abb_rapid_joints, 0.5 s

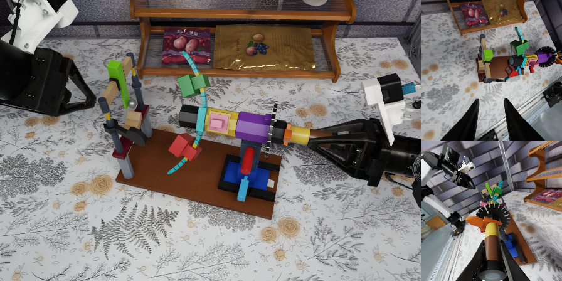R joints -7 81 23 44 -82 9, 273 -171 174, 26 96 -4, 88 -26 -40, 24. L joints -17 74 84 -68 15 -1, 277 174 268, 40 -39 -83, -40 -89 23, 44. Camera -30 4 590, 59 -2 -81, -2 -100 1
T_ROB_R: MoveAbsJ [-7.1,81.1,22.7,44.0,-81.9,9.2], vmax, fine, tool0;
T_ROB_R: g_MoveTo 23.7;
T_ROB_L: MoveAbsJ [-17.2,74.4,84.0,-68.4,15.1,-1.3], vmax, fine, tool0;
T_ROB_L: g_MoveTo 43.7;

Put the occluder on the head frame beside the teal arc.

T_ROB_R: MoveAbsJ [-7.1,81.0,22.8,43.8,-81.9,-30.0], vmax, fine, tool0;
T_ROB_R: g_MoveTo 0.0;
T_ROB_L: g_MoveTo 43.4;
